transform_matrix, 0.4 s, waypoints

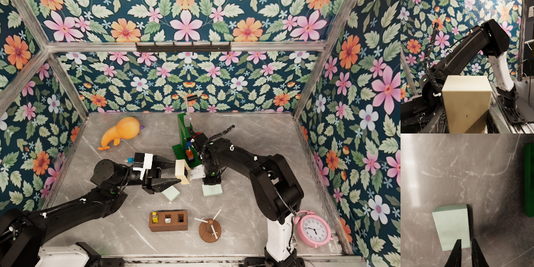R 309 -92 62, 9 7 -99, 99 9 9, 11. L 198 9 320, -3 -98 18, -99 0 -13, 46. Camera -125 -60 885, 64 0 -77, -1 -100 -1
right matrix: -0.098 0.991 0.086 0.309 0.993 0.092 0.072 -0.092 0.064 0.092 -0.994 0.062; gripper: 0.011
left matrix: -0.129 -0.991 -0.026 0.198 0.182 0.002 -0.983 0.009 0.975 -0.132 0.180 0.320; gripper: 0.046

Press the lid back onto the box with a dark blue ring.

right matrix: -0.171 0.985 0.007 0.293 0.985 0.171 -0.004 -0.103 -0.005 0.006 -1.000 0.054; gripper: 0.010
left matrix: -0.129 -0.991 -0.026 0.198 0.182 0.002 -0.983 0.009 0.975 -0.131 0.180 0.320; gripper: 0.043
